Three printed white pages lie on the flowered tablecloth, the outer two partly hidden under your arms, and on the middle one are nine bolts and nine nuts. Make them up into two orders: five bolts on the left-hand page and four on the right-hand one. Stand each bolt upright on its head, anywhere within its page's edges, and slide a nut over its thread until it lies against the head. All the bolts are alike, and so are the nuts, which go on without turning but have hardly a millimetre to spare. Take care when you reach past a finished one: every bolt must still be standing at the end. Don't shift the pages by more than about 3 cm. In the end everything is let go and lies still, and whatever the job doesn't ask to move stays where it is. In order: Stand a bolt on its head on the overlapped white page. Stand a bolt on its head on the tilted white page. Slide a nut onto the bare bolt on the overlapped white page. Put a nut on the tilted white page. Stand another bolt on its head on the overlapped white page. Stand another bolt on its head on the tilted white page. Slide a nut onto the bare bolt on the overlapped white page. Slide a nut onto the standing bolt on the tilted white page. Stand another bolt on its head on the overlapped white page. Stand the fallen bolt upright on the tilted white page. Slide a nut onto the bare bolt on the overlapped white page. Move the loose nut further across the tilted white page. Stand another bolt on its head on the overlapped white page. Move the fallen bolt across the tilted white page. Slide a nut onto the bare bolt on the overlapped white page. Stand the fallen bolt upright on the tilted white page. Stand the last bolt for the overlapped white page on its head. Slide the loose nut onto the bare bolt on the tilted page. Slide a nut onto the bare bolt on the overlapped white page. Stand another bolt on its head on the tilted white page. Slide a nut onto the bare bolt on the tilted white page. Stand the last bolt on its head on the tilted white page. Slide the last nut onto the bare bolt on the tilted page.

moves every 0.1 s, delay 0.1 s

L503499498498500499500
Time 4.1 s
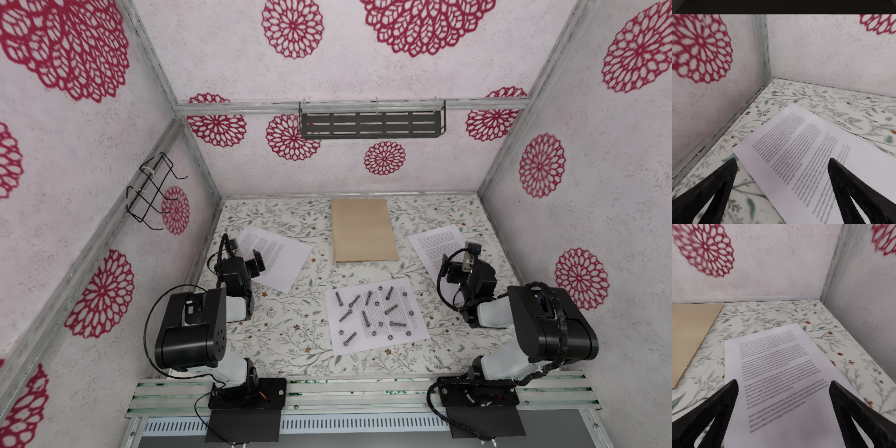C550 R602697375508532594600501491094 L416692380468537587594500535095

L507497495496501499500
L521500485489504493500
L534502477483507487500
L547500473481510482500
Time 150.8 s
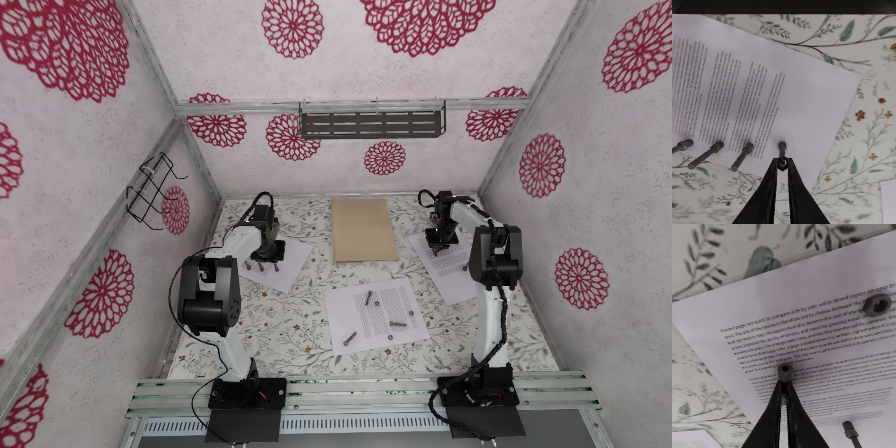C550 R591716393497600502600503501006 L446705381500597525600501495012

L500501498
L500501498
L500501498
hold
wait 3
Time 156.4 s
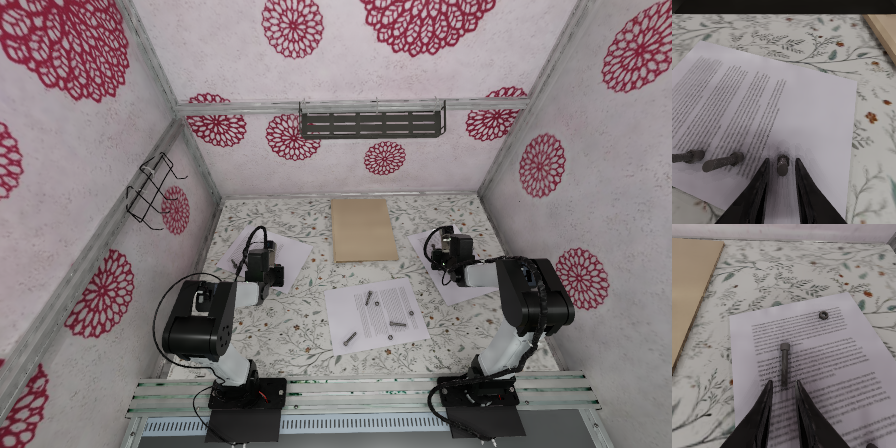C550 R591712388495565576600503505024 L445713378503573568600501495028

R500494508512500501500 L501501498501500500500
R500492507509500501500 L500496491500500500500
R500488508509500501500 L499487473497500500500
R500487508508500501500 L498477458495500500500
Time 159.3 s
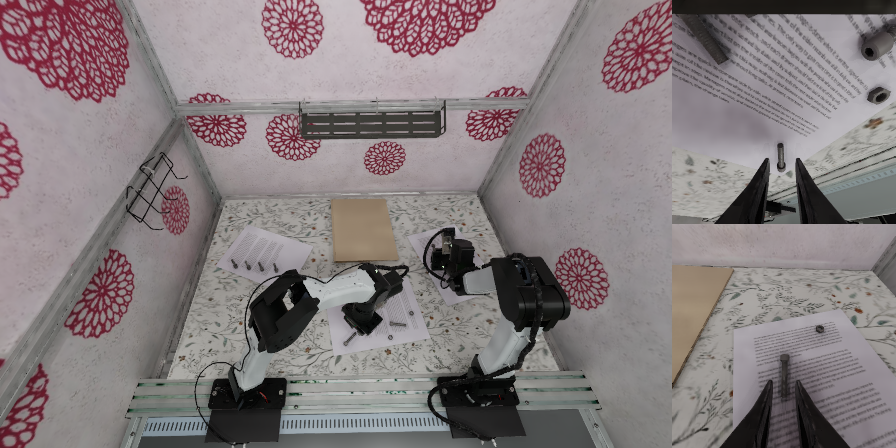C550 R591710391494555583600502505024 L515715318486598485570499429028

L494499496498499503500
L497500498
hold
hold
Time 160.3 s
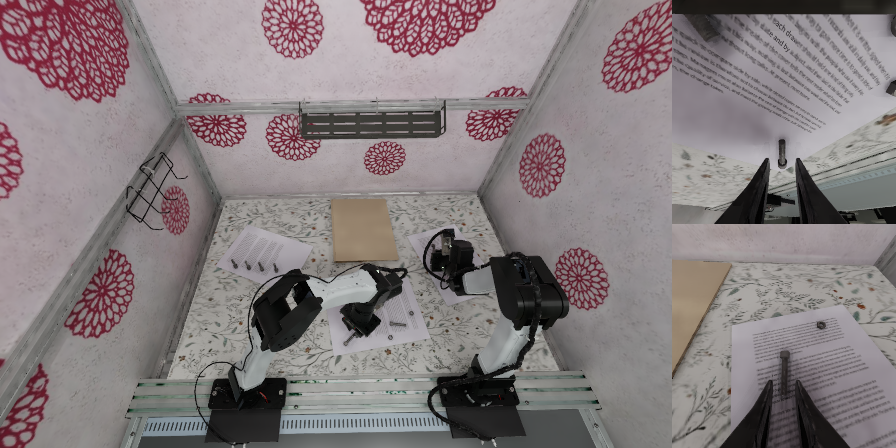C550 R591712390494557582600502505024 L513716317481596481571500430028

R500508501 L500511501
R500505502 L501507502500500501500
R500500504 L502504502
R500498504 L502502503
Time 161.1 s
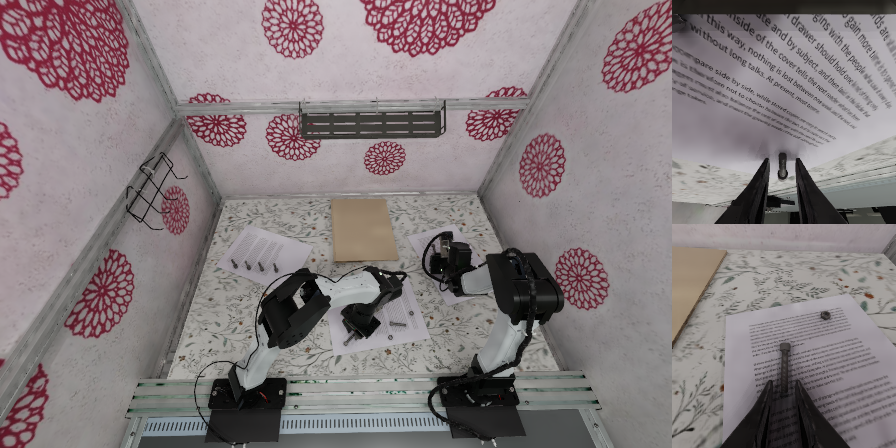C550 R591716389494559581600502505024 L512720317478595479571501430028

R500498502 L502501502
R500499502 L502501502
R500499502 L501501501
R500499502
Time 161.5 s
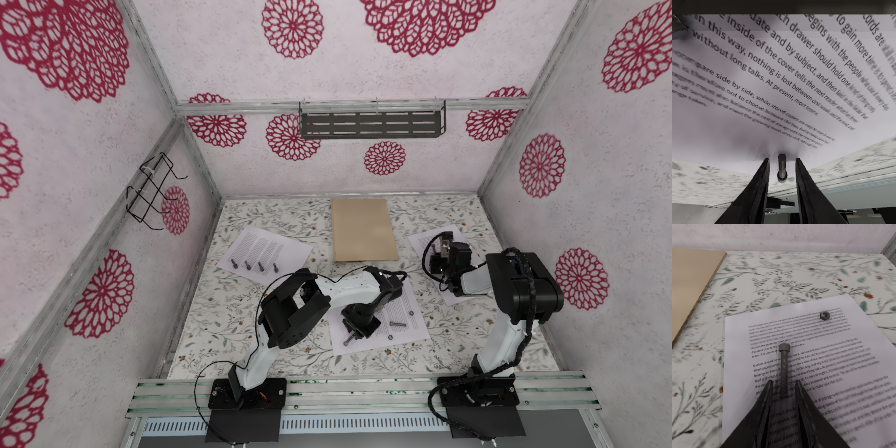C550 R591716390495559581600503505024 L512720317479596479571501430028

hold
hold
hold
hold
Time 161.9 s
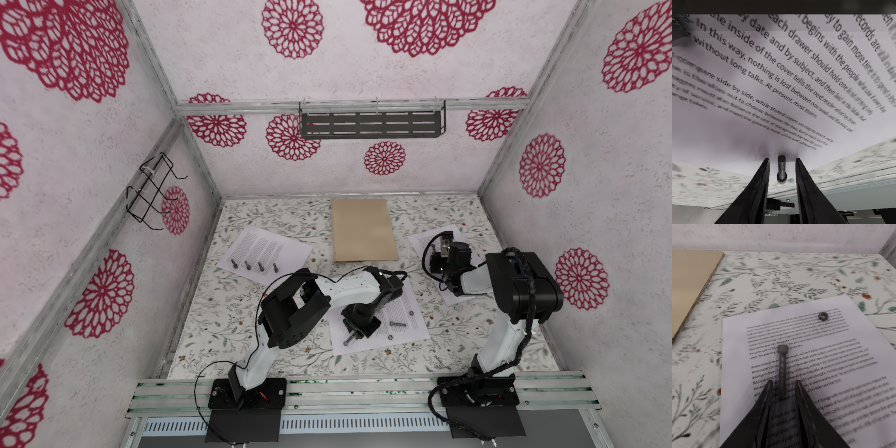C550 R592716390496559581600502504024 L513720317479596480571501430028

R500499500499500500475 L499500500499500500473
R500499500499500500475 L499500500499500500473
R500499500499500500492 L499500500500500501490
R499499499500500500493 L499500500500500501495
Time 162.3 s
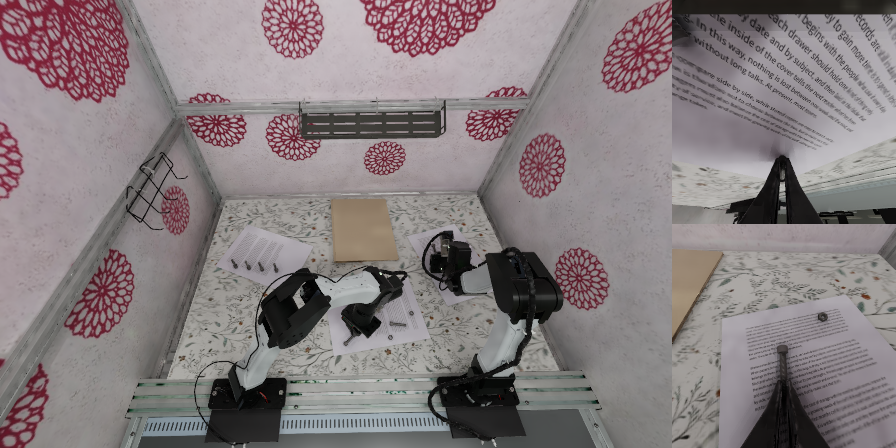C550 R592716390496559581600502503007 L513720317479596480572501430007

R499499499500500500493 L499500500500500501495
R500499499500500500493 L499500500500500500495
R500496497498500500493 L498494499499500501495
R500493495497500500493 L497487499
R501488489491499496493 L492471508506499499495
R503484485486497492493 L486458516514497497495
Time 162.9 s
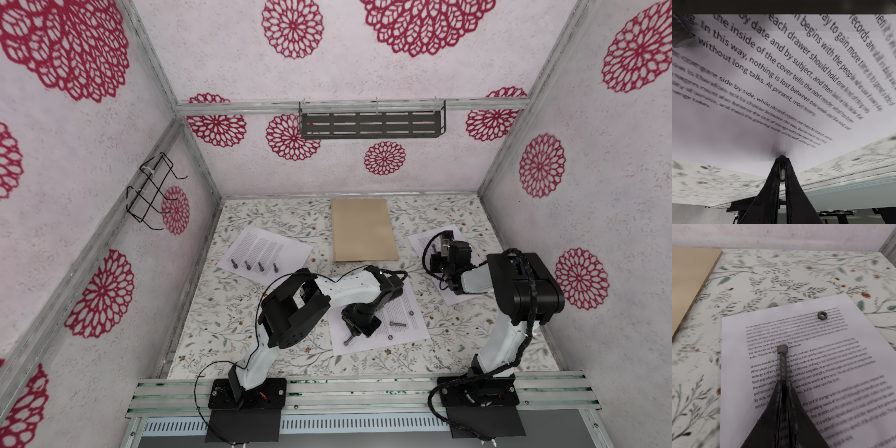C550 R592715389496561579600502503007 L513719317479596480571501430007

R505482485481493483493 L480449536531493489495
R505484484477489477493 L474445556545488482495
R504488483473486473493 L467454566551484480495
R504490479470484471493 L468463572553481480495
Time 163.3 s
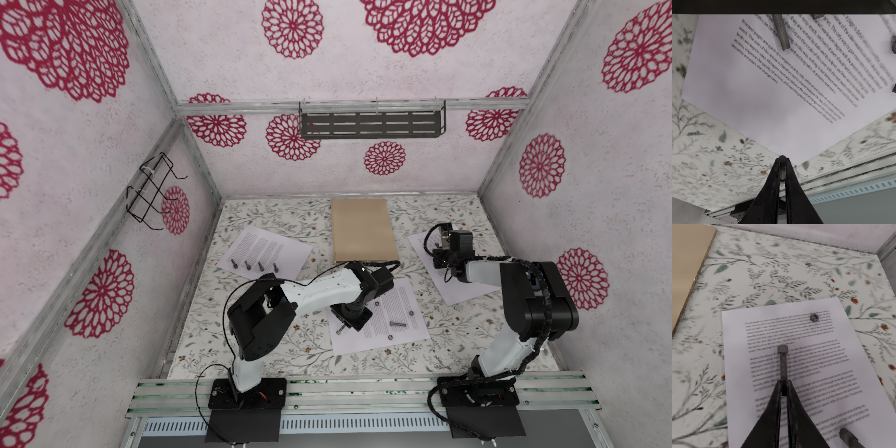C550 R593708388502573569599489508007 L506707326488599503576511436007

R506488477468481470493 L468471571553479481495
R508486476466480470494 L468472569552477481495
R510487474464477470493 L469470568552475481495
R511492471461475469493 L471465567552474480495
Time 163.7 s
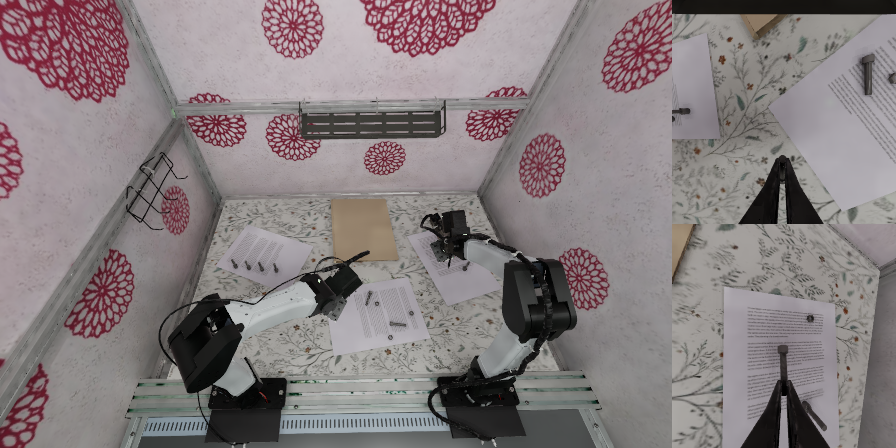C550 R594699388514585551590467529007 L490702342495590543588524459007

R512497467459473470493 L472465563549474480495
R512498466458472471494 L472464558547475481495
R513499466458472472494 L473463553544475481495
R514500467458471473494 L474462549543476482495
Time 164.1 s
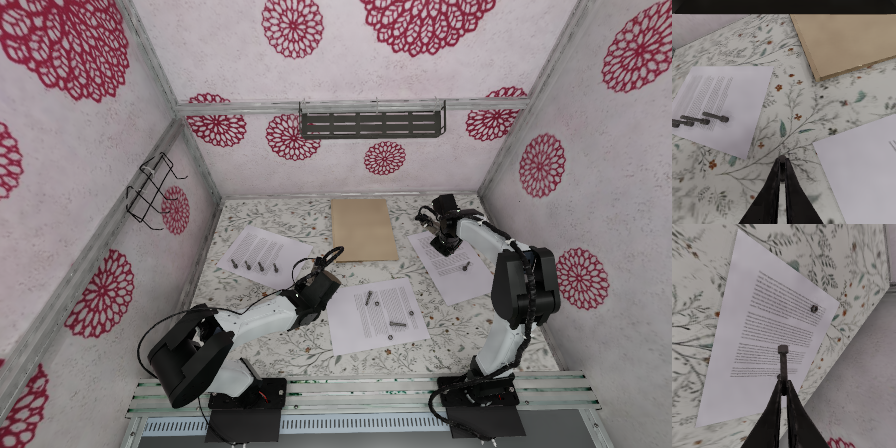C550 R595694386529591528569460561007 L478701357490570571596525489007

R514503468458471474494 L475464545541476482495
R514504469457470476494 L473469541538477484495
R512508474458471478494 L473470537537477484495
R510511478459472479494 L472469535537477484495
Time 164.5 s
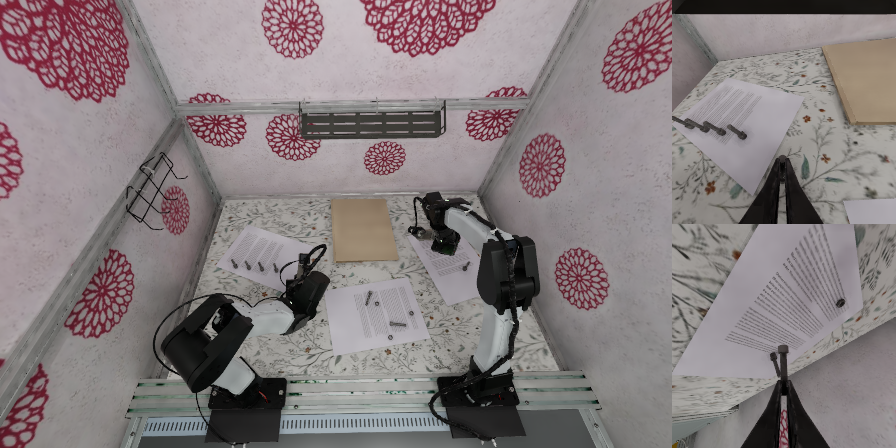C550 R596695383545589508541472587007 L468699368479550584598516515007

R506514483468479485494 L473474531535477485495
R504514486477486490494 L472479528533478486495
R504511487484492493494 L478487520524483490495
R505510489487495494494 L484491513517488493495
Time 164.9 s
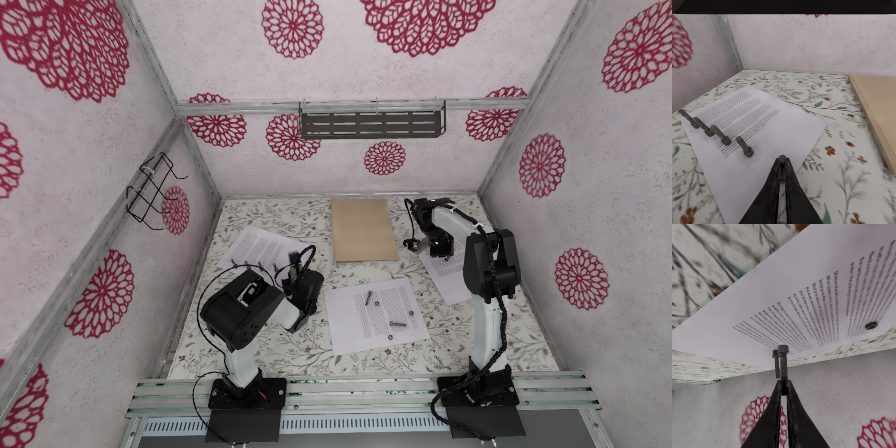C550 R596700382555583497522490597007 L459702375465534587593507535007

R504511489488496495494 L492487509513493494495
R503512488488497496494 L496487508511495495495
R503510488488497496494 L497488507509496496495
R503509488489497496494 L497491506508496497495
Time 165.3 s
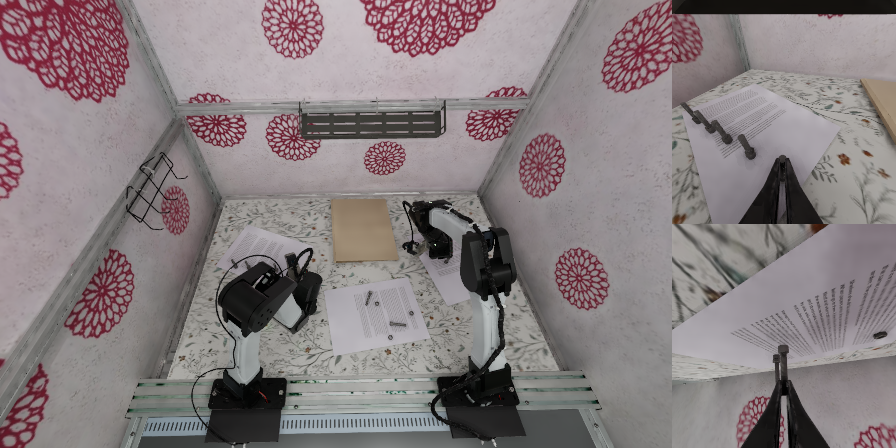C550 R596704382557582494520493598007 L457704377461531587592504540007

R503506488489497496494 L496493505506496498495
R503504488490497496494 L496496504505497498495
R503502488490497497494 L497495503504497498495
R504501488491497497494 L497495502503498499495
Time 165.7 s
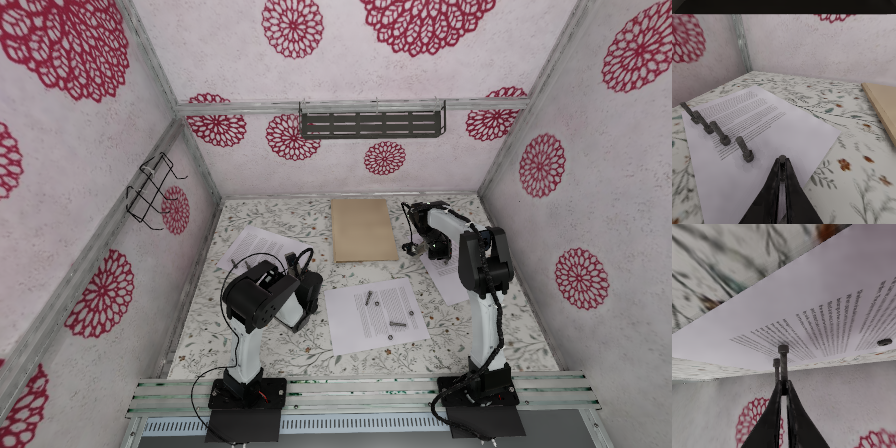C550 R596705382557582493520494598007 L456704378460529587591503541007

R504501488491497497494 L497495501503498499495
R503501487491497497494 L497495501503498499495
R503501488491498497494 L497495501503498499495
R502501490493498498494 L497495501503498499495
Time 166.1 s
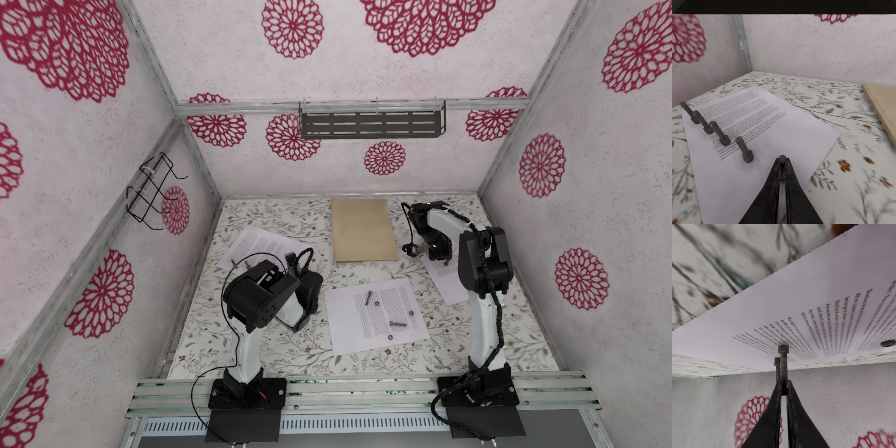C550 R596705381558581491519497598007 L456704378459529587591503542007

R502501494496499498494 L497495501503498499495
R501499498 L497495501503499499495
L497496501
L498496501
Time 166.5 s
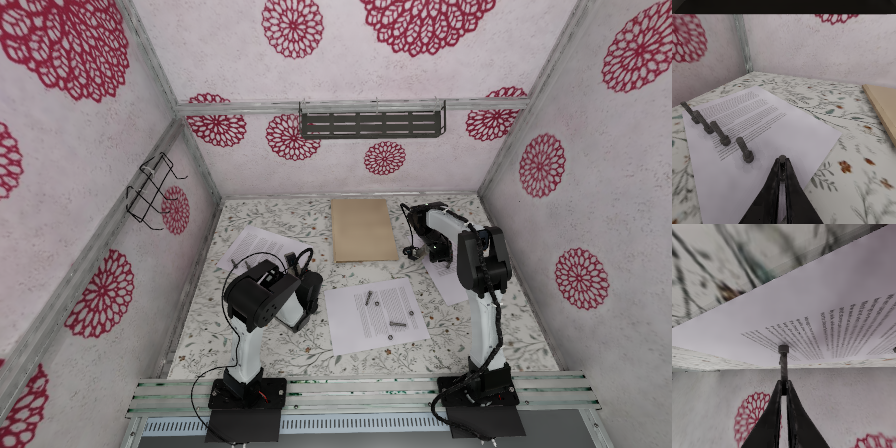C550 R597706379560579488517502598007 L456704378459528587591502542007

L499496500
L500496500
L500497499
hold
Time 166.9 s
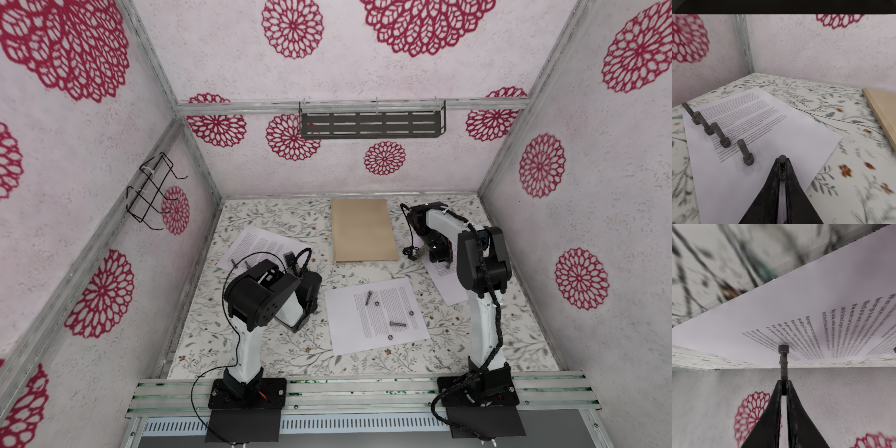C550 R597706379560579488517502598007 L456703378459527587590500543007

hold
hold
hold
hold
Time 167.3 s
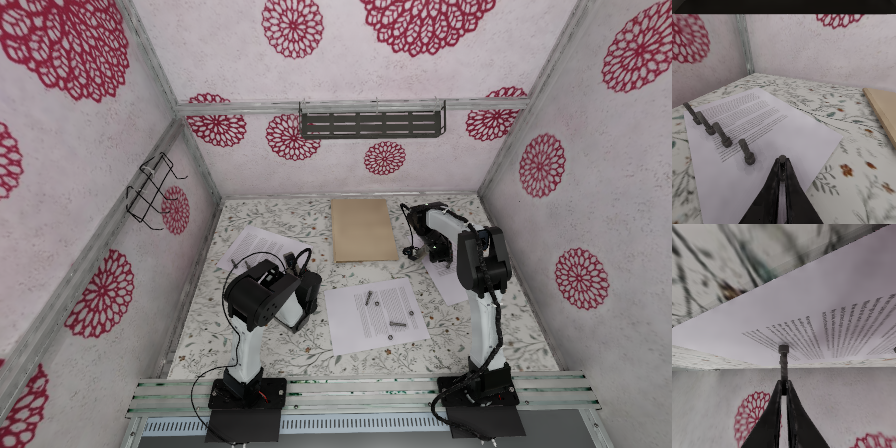C550 R597706379560579488517502598007 L455703378458527587590501543007

R500500500500500501519 L501498500500500500520
R500500500500500501519 L501498500500500500520
R500500500500500501515 L501499500500500499515
L500499501
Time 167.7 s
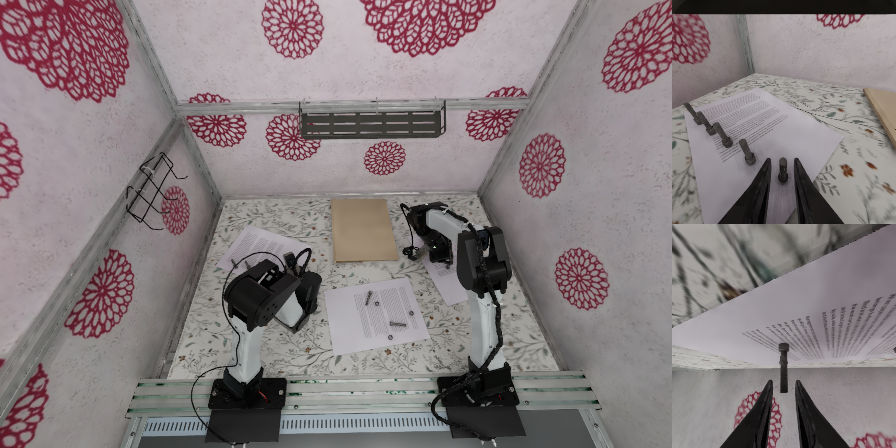C550 R597706379560579488517502598024 L455703378458527587590501543025

hold
hold
R499495501500500500508 L502498496498500502508
R497489502500500500508 L502495492496499503508
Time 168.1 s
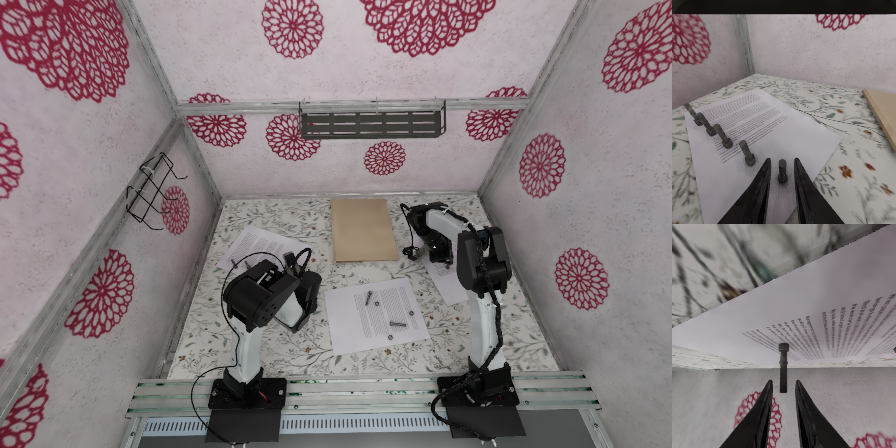C550 R597706379560579488517502598026 L455703378458527587590501543027

R495484511512511507500 L520495479488513507505
R494481520525522513500 L539499467479528510500
R495482529534530518500 L556504455474541513500
R498481538541533522500 L564510451472548515500
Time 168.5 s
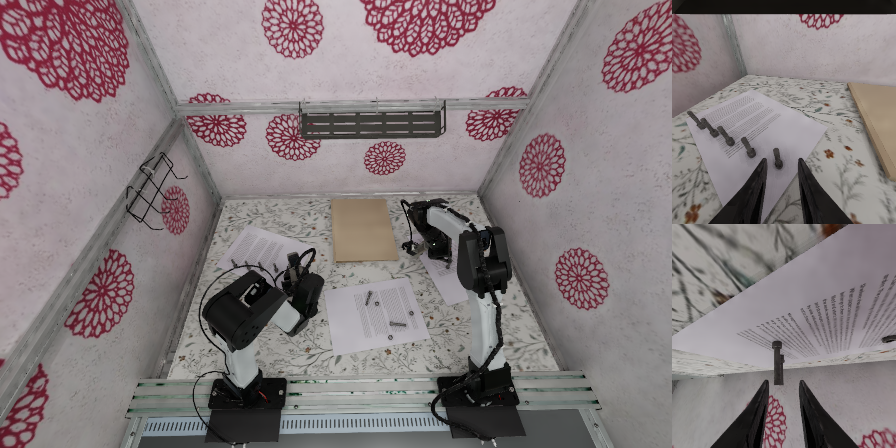C550 R596703382556583490526494596032 L463697372469532590595507530033

R501480546544534524500 L567517448473551517500
R501481549545534525500 L567521445474552517500
R500485549544533526500 L568521444477554516500
R500488549543532527500 L569518443480555514500
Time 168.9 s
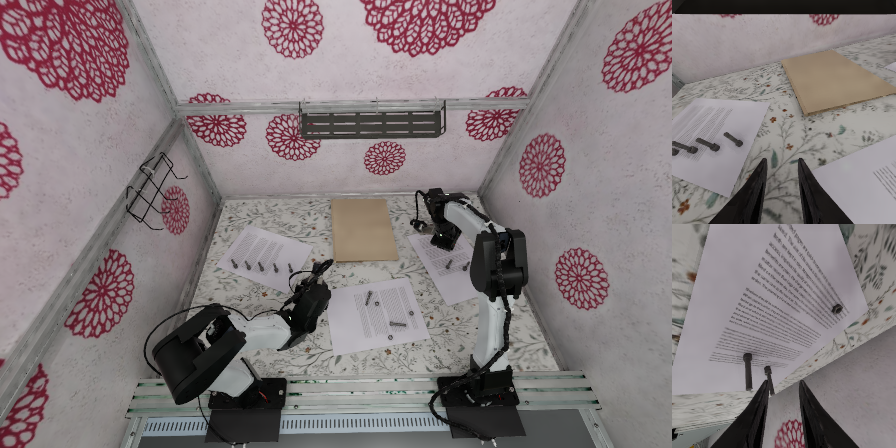C550 R599699391538592507558470576032 L486696358509548587596518480033

R500487552544531529500 L572512443483556511500
R501483556546530530500 L576505444485556508500
R501479560548529531500 L578501443487557504500
R502476563550528532500 L577501442488557502500
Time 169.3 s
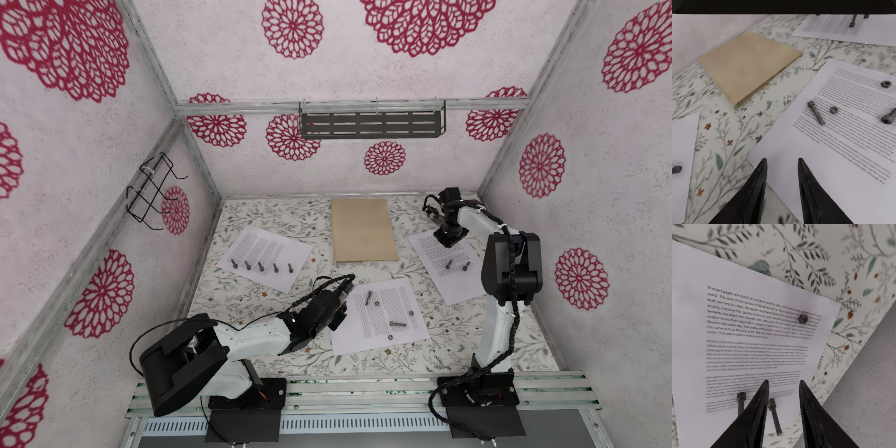C550 R602703398522594527584468543032 L508700341544564563570520432033

R502476562550525533500 L575508441489558501500
R503475560550523532500 L573512440489558499500
R502479551546519530500 L565517447491552497500
R502481544543516527500 L559520454491546495500
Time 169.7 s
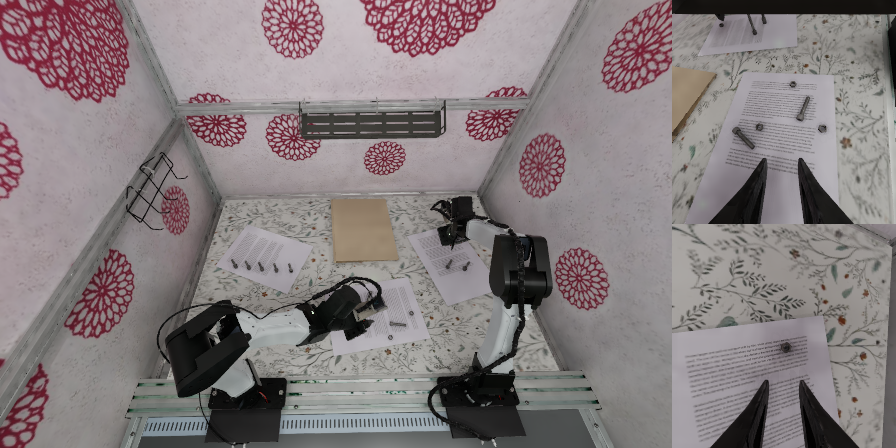C550 R605709405510585551598483509032 L530703324566570527527511404033

R501485532533511520500 L540520469494531496500
R501490524523506513500 L526516482496519496500
R500484523518503507500 L516504489498511495500
R500483521515501505500 L514498493499507495500
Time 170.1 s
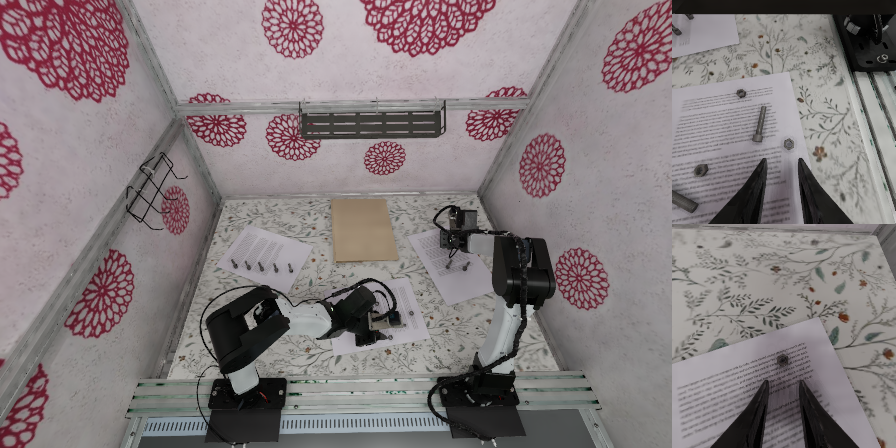C550 R606714407505576565600498495032 L539711315568573503501504400033

R500484519512501504500 L514495495499506495500
R500486517511500503500 L513495495499505495500
R500486516510500503500 L512496495499505495500
R500486516510500503500 L511497495499505496500
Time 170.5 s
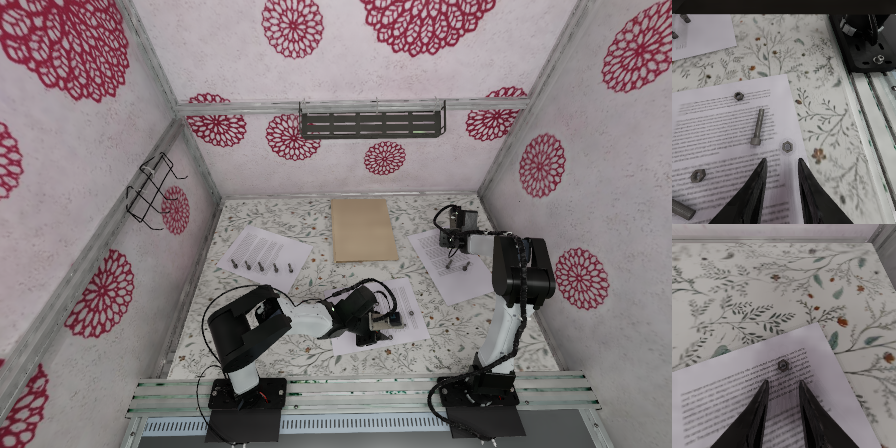C550 R605713408504574567600499494032 L540711315569572502499504400033

R501487514509500502500 L510498496499504497500
R501488512508500501500 L507498497500503497500
R501491509506500501500 L503499498
R500494506504500500500
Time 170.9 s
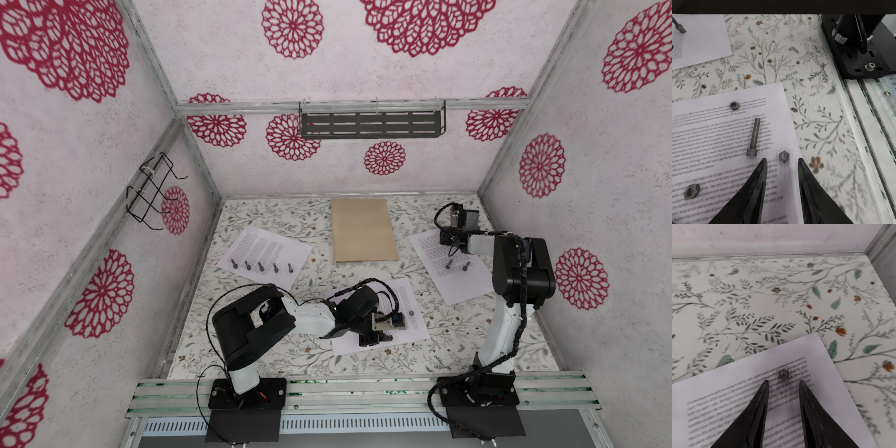C550 R605711411503570571600502494032 L543710314572570499495504400033

R500497503 L499502499
L498503499
L497504499
L497503499
